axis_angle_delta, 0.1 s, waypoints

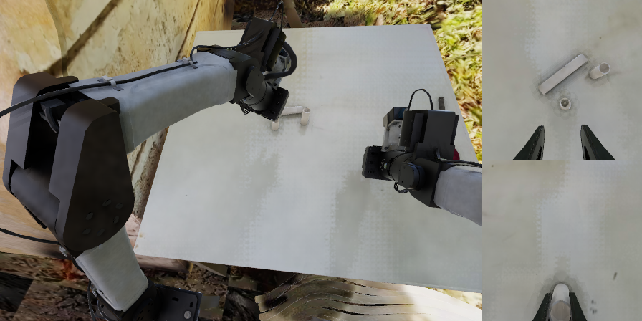R 383 -222 40, 60 0 -80, 1 -100 0, 19. L 459 37 111, 51 -21 -84, -39 -92 0, 37. Camera 58 3 553, 47 16 -87, 18 -98 -8

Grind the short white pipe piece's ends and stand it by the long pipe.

right position: -1.0 3.5 -1.6; rotation: 0.33 0.39 0.86 7.3; gripper: 0.5
left rotation: -0.43 -0.63 0.65 0.1
